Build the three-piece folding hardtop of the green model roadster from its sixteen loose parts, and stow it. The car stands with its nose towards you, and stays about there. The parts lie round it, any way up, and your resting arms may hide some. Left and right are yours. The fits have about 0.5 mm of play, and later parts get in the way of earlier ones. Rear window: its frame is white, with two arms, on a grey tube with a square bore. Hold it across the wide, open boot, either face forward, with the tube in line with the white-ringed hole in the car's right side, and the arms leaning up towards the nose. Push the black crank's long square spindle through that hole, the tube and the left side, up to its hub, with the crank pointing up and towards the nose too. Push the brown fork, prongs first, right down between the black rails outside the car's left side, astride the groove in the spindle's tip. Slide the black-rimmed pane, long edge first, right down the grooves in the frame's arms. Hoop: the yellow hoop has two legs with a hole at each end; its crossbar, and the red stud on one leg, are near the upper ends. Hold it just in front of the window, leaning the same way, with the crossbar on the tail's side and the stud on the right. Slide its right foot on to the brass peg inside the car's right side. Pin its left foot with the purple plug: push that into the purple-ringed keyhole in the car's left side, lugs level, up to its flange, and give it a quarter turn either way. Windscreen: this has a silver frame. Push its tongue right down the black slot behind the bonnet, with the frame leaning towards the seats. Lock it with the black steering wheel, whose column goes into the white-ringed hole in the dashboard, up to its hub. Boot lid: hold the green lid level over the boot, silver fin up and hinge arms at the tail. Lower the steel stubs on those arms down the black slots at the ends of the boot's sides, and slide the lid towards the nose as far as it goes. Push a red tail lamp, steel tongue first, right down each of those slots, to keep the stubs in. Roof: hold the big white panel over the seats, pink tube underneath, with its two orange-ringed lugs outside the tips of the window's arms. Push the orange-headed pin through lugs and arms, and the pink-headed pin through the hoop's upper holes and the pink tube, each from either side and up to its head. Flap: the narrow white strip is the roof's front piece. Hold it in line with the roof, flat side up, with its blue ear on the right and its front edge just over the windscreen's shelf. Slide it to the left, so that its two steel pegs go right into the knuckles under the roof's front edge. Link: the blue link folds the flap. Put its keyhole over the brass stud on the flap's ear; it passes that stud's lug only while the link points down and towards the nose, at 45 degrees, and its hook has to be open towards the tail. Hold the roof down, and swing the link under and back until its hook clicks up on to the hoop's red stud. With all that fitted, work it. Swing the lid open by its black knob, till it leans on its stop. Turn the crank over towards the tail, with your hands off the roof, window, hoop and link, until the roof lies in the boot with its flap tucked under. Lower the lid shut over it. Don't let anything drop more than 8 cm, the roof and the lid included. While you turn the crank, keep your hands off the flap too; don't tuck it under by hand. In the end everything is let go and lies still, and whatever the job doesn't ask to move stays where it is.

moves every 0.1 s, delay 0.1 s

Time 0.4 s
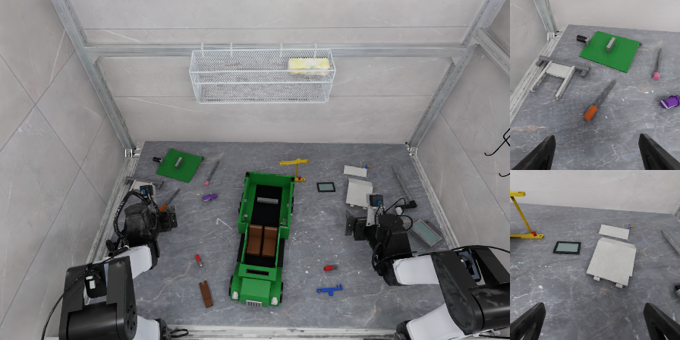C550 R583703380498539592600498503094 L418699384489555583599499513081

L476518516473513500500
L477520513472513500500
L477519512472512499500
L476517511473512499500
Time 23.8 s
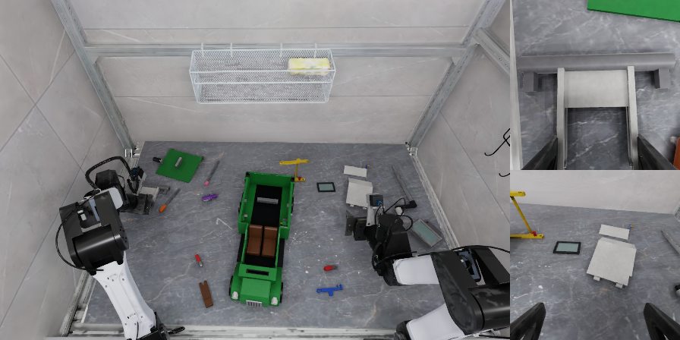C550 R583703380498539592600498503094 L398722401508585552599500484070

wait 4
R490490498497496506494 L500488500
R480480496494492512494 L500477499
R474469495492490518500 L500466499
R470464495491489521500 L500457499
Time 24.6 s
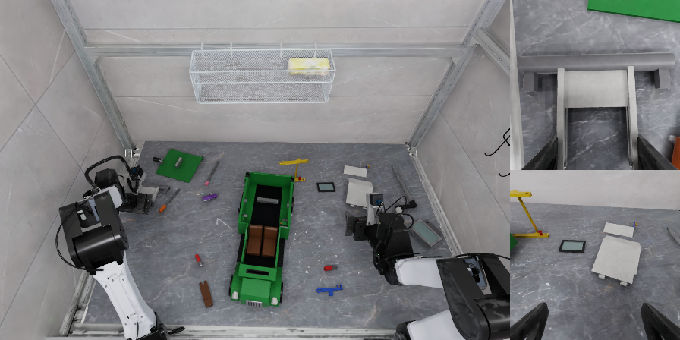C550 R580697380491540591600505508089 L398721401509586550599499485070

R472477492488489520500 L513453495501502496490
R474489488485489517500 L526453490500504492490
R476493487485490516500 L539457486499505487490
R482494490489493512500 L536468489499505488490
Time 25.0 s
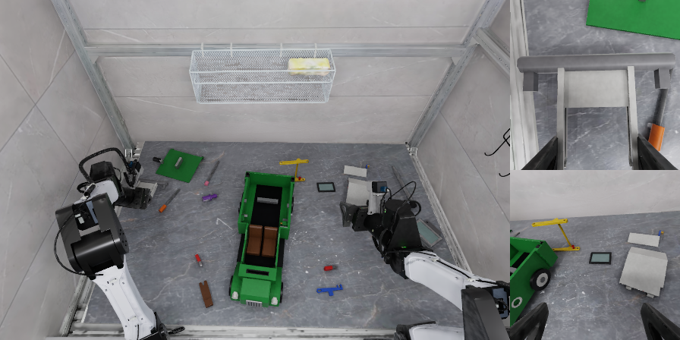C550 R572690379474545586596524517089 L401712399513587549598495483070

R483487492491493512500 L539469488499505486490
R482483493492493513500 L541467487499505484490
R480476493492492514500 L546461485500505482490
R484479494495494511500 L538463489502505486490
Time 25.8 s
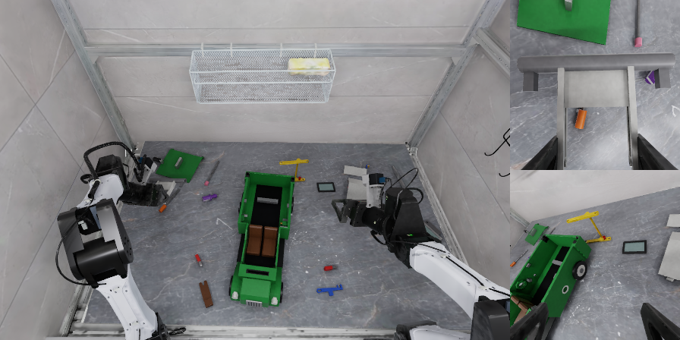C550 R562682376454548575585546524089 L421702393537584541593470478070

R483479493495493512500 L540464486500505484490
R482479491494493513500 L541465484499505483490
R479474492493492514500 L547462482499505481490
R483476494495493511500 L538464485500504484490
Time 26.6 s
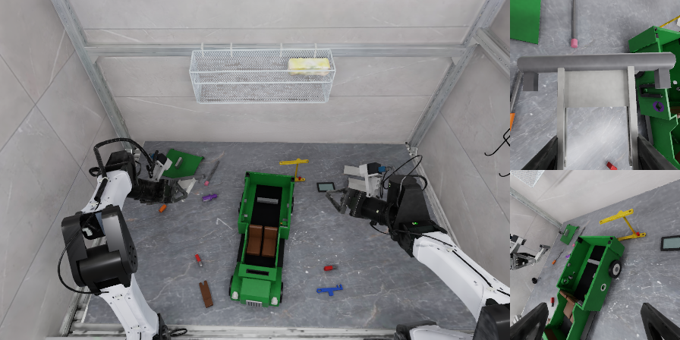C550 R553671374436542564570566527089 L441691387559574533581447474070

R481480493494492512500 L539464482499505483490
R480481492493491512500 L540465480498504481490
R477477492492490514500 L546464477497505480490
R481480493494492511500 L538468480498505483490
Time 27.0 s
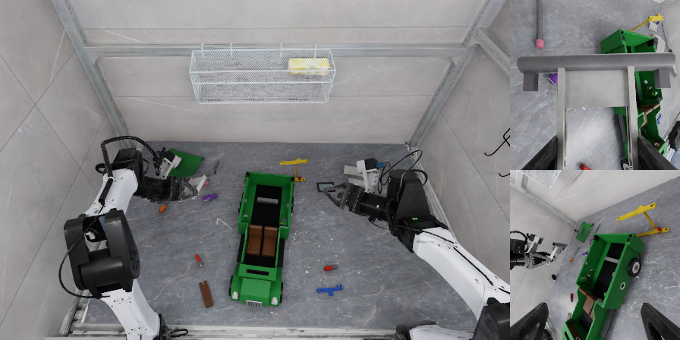C550 R548666373428538558561575527089 L451685384568567529573437473070

R481479492494492511500 L538467478498505482490
R481478492493492512500 L538468477497505481490
R478474492493491514500 L544466475496505479490
R482478494495492511500 L537469478498505483490
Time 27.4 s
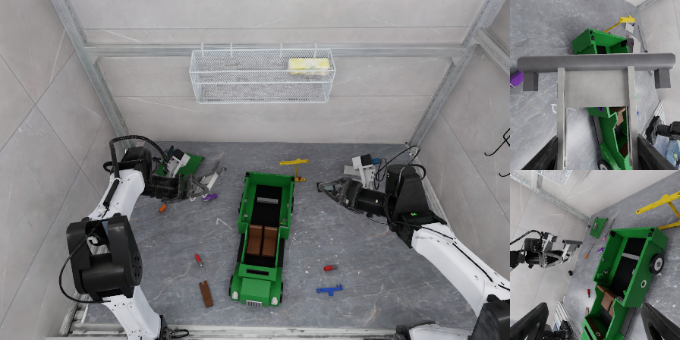C550 R544661371420533551550583525089 L462679380578558524563428472070

R482477493495492511500 L536467479498505482490
R481474494496492512500 L537466480498504481490
R478470493496491514500 L542464478497505479490
R483474495497492511500 L534468481499505483490
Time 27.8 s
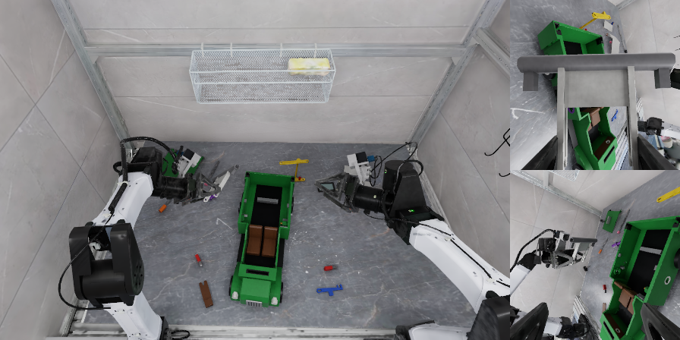C550 R539657370414527544540589523089 L472674376585549519552419474070

R483473495497492512500 L533466482499505482490
R482471495497492513500 L534465482499505481490
R479468493496491514500 L540463477498506480490
R483473494498492511500 L532466481500506483490
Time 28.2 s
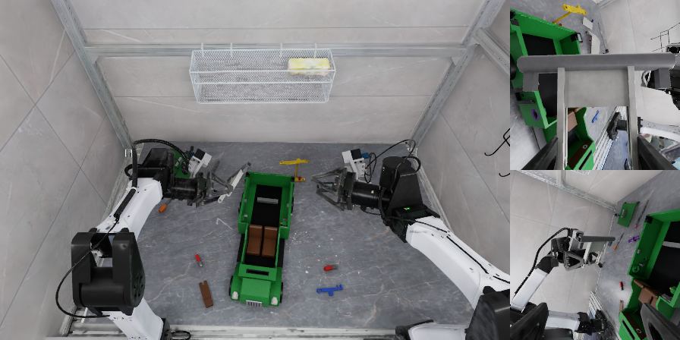C550 R534652368409520537528594519089 L483668373591538515541412476070

R485473495498493510500 L530464482500505482490
R487475496498494510500 L531463483500505481490
R485474496498493510500 L537462478499507480490
R488478496500495508500 L530464482502507483490
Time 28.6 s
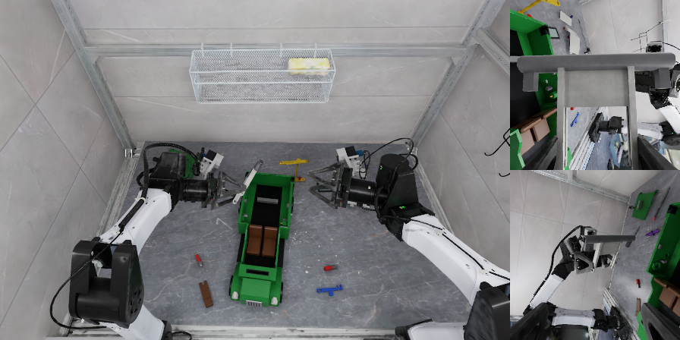C550 R531647368406513532519597516089 L493663369596526511528406479070

R490480497500495507500 L528461483503506483490
R491481496501496506500 L529460483502506483490
R491482497500496506500 L533459479502507482490
R492484497501496505500 L527462480503506485490
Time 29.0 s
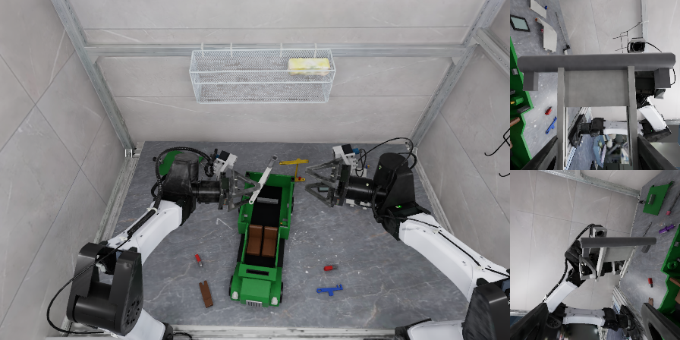C550 R528644367405508529513598515089 L504657366599513507514402482070

R495487498501497504500 L520464483504505486490
R496489498502498502500 L515469487504503487490
R497490498502498501500 L515474487503503489490
R497491498 L514481489503502491490
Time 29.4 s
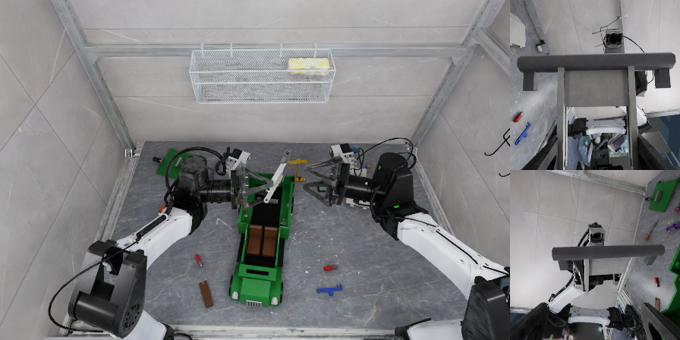C550 R528643367404506528510599514089 L511649362600501501501402482070

R497491498 L510486492502501493490
R497492499 L508490494502500494490
R497492499 L507492494501500494490
R497494499 L507493494501500495490
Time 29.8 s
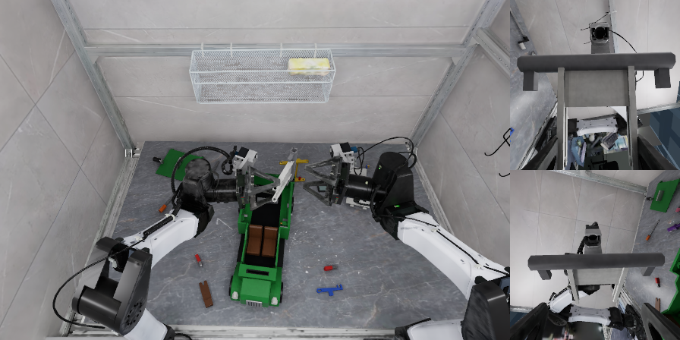C550 R528641367404505528510598515089 L514646360600495499495402482070

R497496499 L507493494501500495490
R498497499 L506493494502499495490
R498497499 L505494495502499496490
R498497499 L502496496502499497490
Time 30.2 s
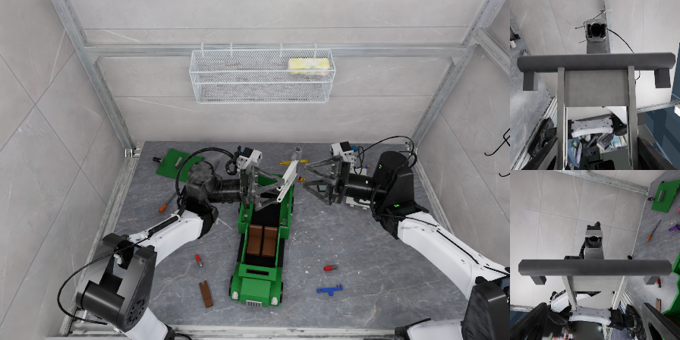C550 R527641367404505527510598515089 L517644359600492498492402483070

R498497499 L500498497502498498490
R498497499 L499498498502498498490
R498497499 L499499498502498498490
R499499500 L499499497
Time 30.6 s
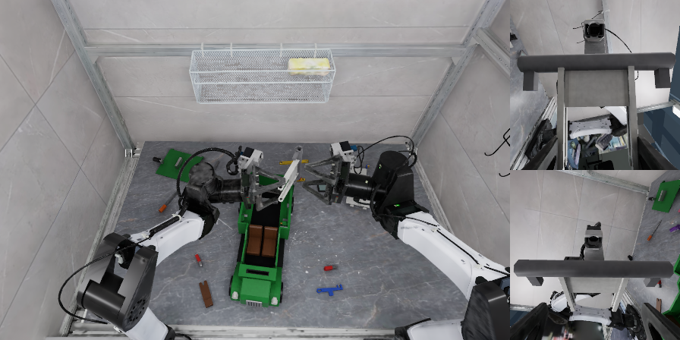C550 R527641366404505527509598516089 L517643359600491499491402483070

R499500500 L499500497
L500501497
L500501497
L500501497
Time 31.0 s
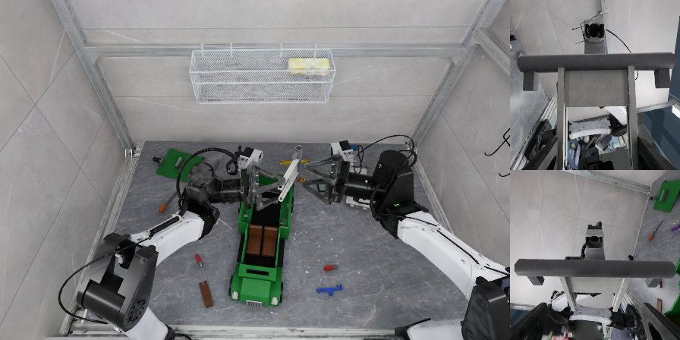C550 R527640366404505527509598516089 L517643359600490499490402483070

L500501497
L500501497
L499500498
L499498499
L499497499
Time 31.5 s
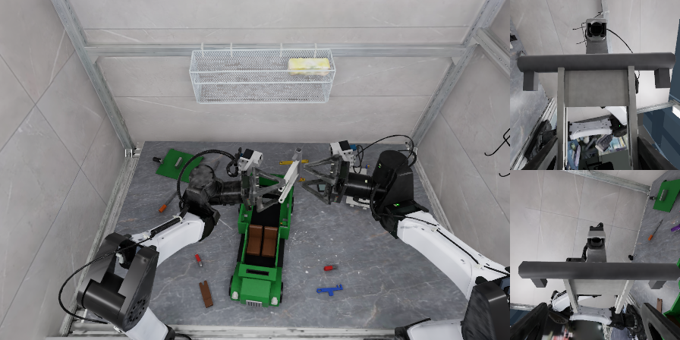C550 R527641366404505526509598516089 L517644359599490499490402483070

L499497499
L499498499
L499498499
L499498499
L499498499
L499498499
L499498499
L499498499
L499498499
L499498499
L499498499
L499498499
L499497499
L499497499
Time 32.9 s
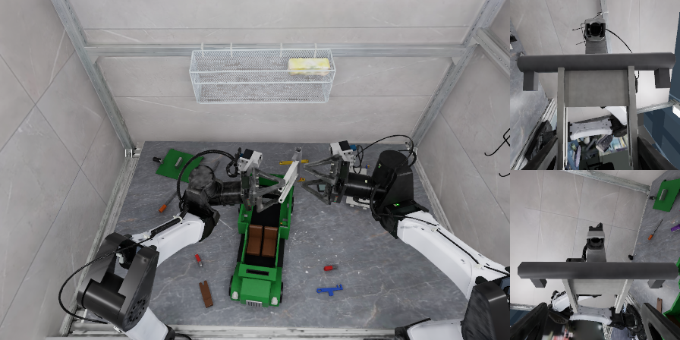C550 R527641366404505526509598516089 L517644359599490500490402482070

L499497499
L499497499
L499497499
L499497499
L499497499
R494500500501501500500 L500497499
R488499501 L500498500
R490499501
R491499504
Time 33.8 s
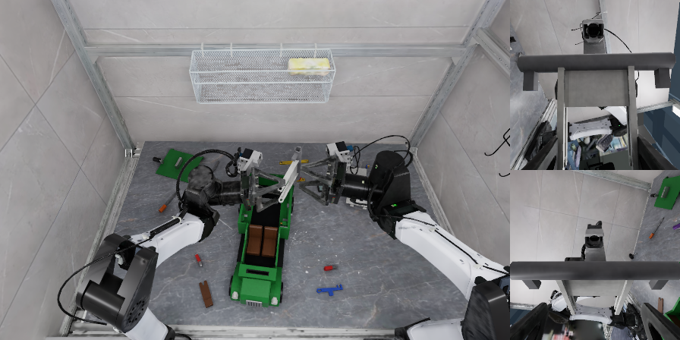C550 R524641365403505525509598516089 L517644359599489500490402482070

R493499506501503500500
R491498506
R494498505
R495498505
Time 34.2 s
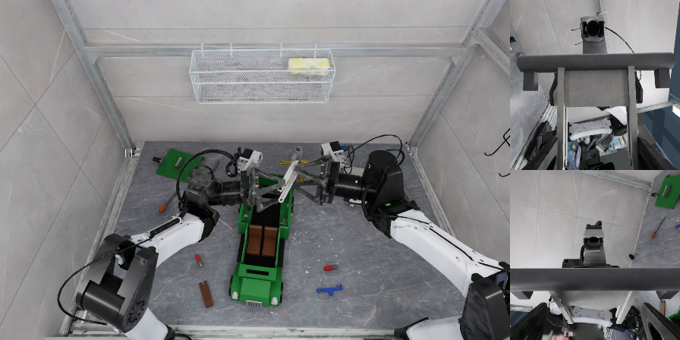C550 R521641366403506526510598515089 L517644359599489500490402482070

R495498505
R493498505
R493498505
R496498505
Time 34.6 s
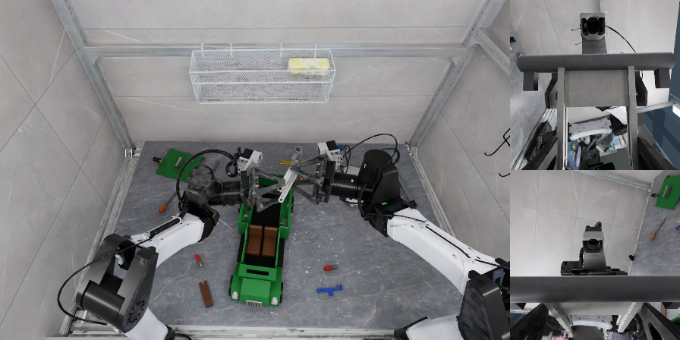C550 R519641367404506526510598515089 L517644359599489500490402482070

R498497504
R500497503
R501497502
R501497502
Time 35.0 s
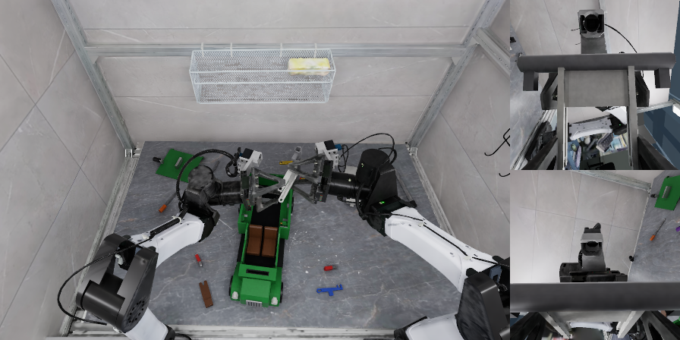C550 R518641368404506527510598515089 L517644359599489500490402481070

R501497502
R500497501
R501497502
R500497502
R501497501
R501497501
R501497501
R501497501
R501497501
R500497501
R500498501
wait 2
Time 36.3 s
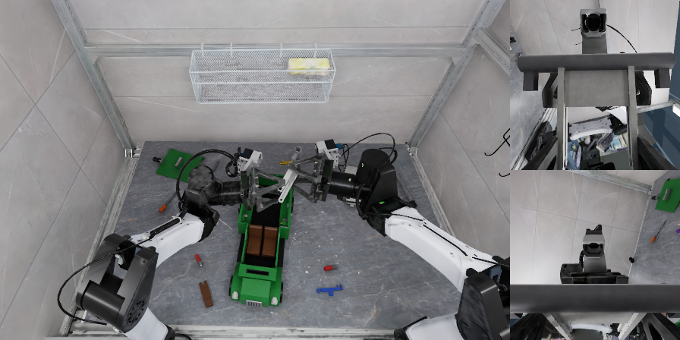C550 R518641368404505527510598516089 L517644359599489500490402481070

hold
R500500500500500501460
R500500500500500501460
R500500500500500500460
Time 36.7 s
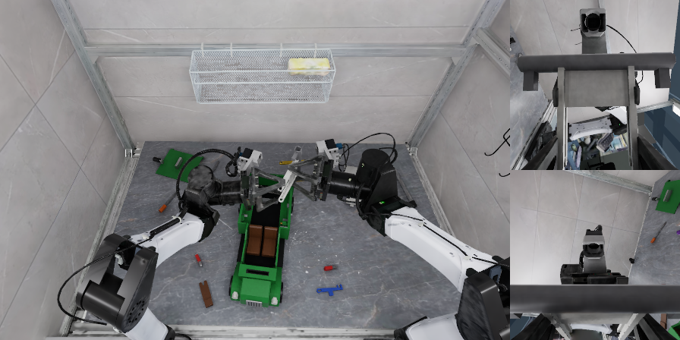C550 R518641368404505528510598517070 L517643359599489500489402481070

R500500500500500500460
R500500500500500500460
hold
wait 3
L500501500500500501518
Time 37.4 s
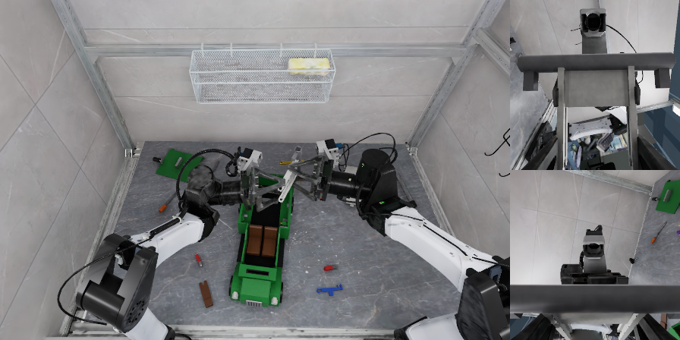C550 R518641368404505528510598517070 L517643359599489500489402481070

L500501500500500501518
L500501500500500501517
hold
hold
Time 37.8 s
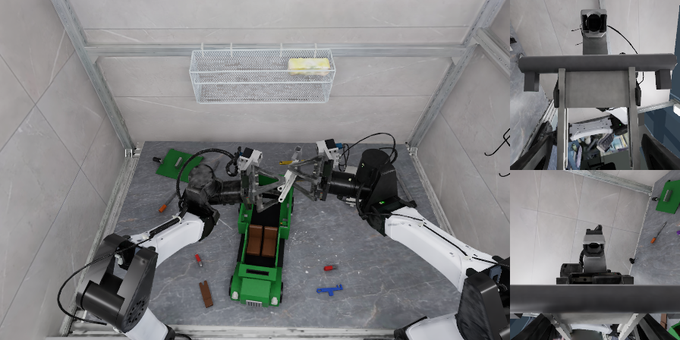C550 R518641368404505528510598517070 L517644359599490500490402481087

hold
hold
hold
L500499500499493498500
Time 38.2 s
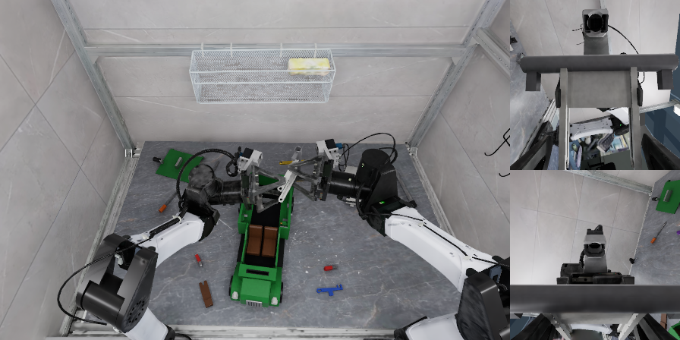C550 R518641368404505528510598517070 L517644359600490500490402481087

L501498502498486496500
L502498502498480495500
L502499504497477494500
L500499509498475494500
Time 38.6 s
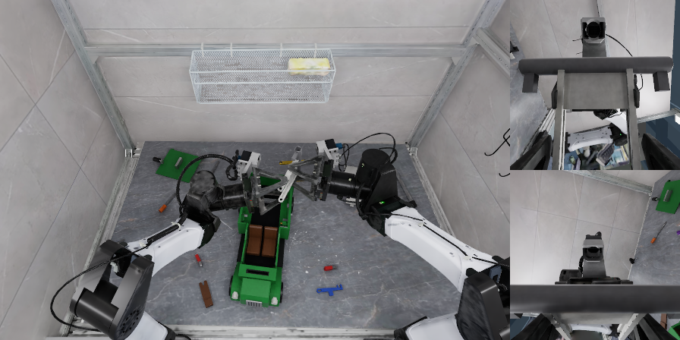C550 R518641368404505528510598517070 L519643358598487514490402482087

L499500512497473494500
L498499512497473494500
L497499512498472494500
L495499512498472494500
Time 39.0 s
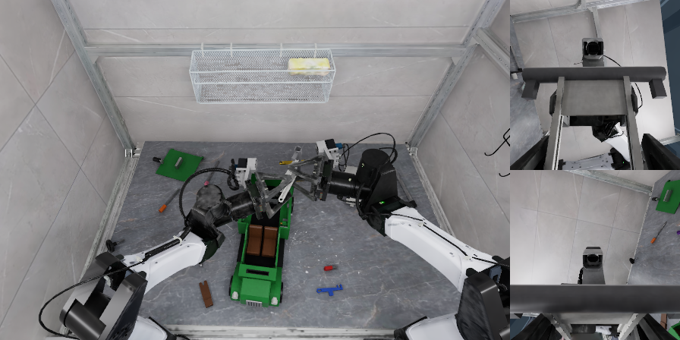C550 R518641368404505528510598517070 L521642360592483536489402482087

L494501513497471494500
L493501513497471493500
L492500513497471493500
L490501511498478495500
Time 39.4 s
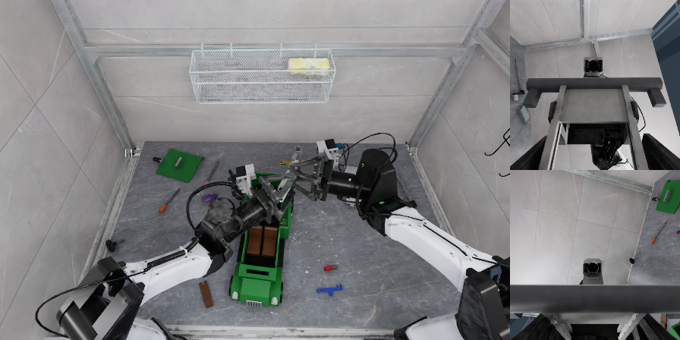C550 R518641368404505528510598517070 L523641362579480558489402482087

L488502509499485497500
L489504507500491498500
L493504503500496499500
L496505500
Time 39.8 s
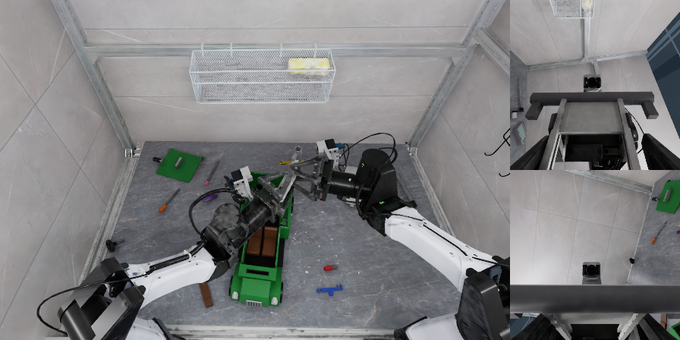C550 R518641368404505528510598517070 L521640364571479568489402481087

L497505499
L497505498
L498505498
L497505498
L497505498
L498505498
L498505498
L498505498
L497505498
L497505498
L498505498
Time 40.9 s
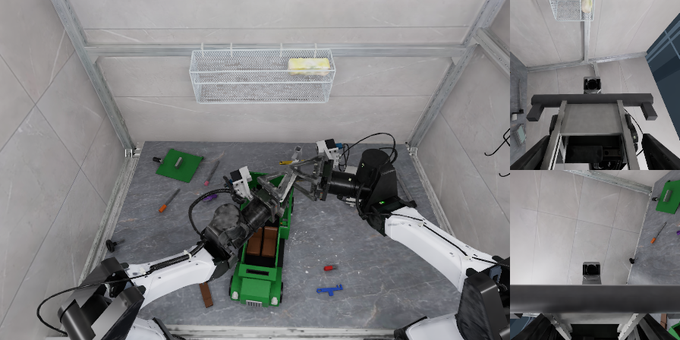C550 R518641368404505528510598517070 L521641364571480568489402482087

L498503499
L498503499
L498503499
L498503499
L498503499
L498504499
L498503499
L499503499
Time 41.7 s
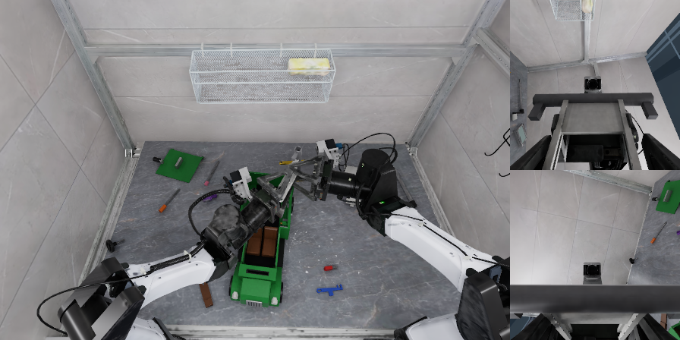C550 R518641368404505528510598517070 L521641364571479568489402482087

L499502499
L499502499
L499502499
L499503499
L499502499
L499502499
hold
L499502500
L498503501
L497503501500499500500
L498504501
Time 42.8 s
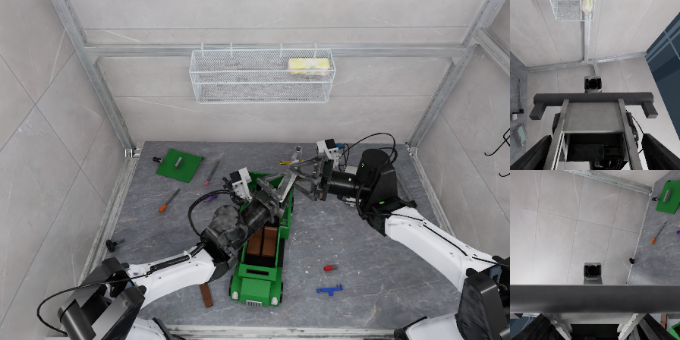C550 R518641368404505528510598517070 L520641364570479568489402481087

L499503500
L499503500
L499503500
L499503500
L499503501
L499503501
L499502500
L500502500
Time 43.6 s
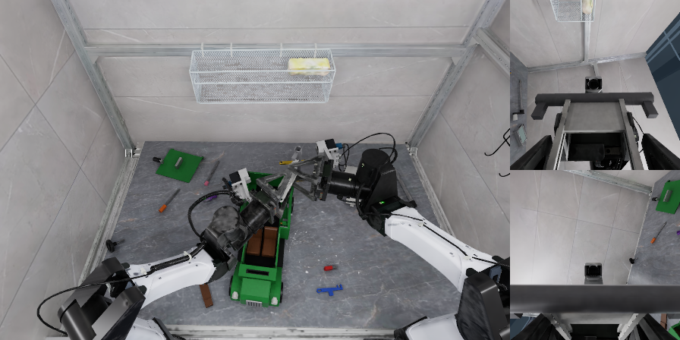C550 R518641368404505528510598517070 L520642364570479568489402481087

L500502500
L500502500
L500502500
L500502501
L499502501
L499502501
L500502500
L500502500
L500502500
L500502500
L500502500
L500502500
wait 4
L500501500500500500460
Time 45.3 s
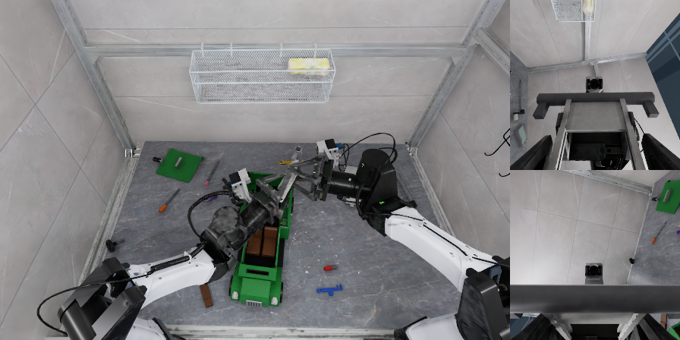C550 R518641368404505528510598517070 L520642364570479568489402481087

L500501500500500500460
L500501500500500500460
L500500500500500500460
L501500500500500500460
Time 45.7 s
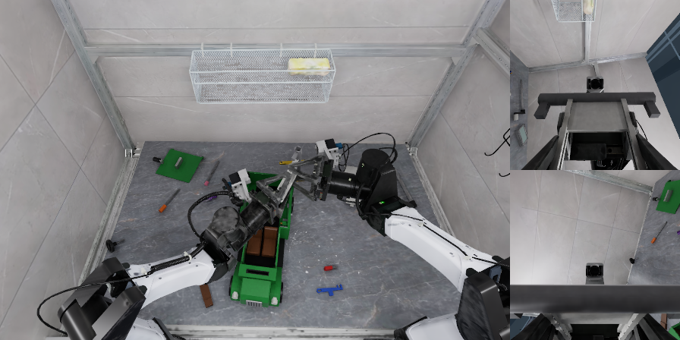C550 R518640368404505527510598517070 L520642364570479568489402481070

hold
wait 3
R501501500499500500514
R501501500499500500514
R500501500499500500513
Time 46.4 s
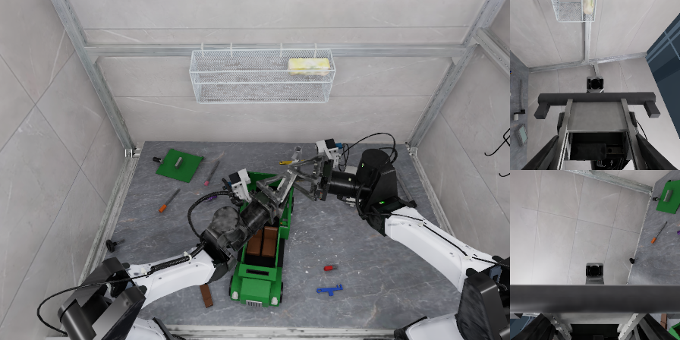C550 R518640368404505527510598517082 L520642364570479568489402481070

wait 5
R509501498
R518500497
R525500495 L498505503498502507490
R529500491 L496511505496503515490
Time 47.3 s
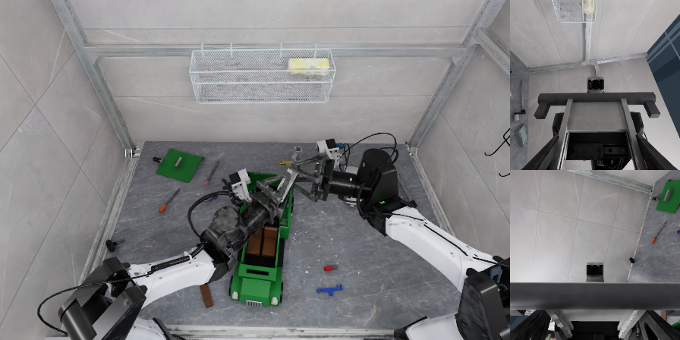C550 R521641369404505528510598517082 L520643364570480569490402482070

R528500487 L495516506495505521490
R527498485 L495516504494506524490
R531508492496503496500 L497515501494508525490
R535519499491508492500 L499516499494509525490
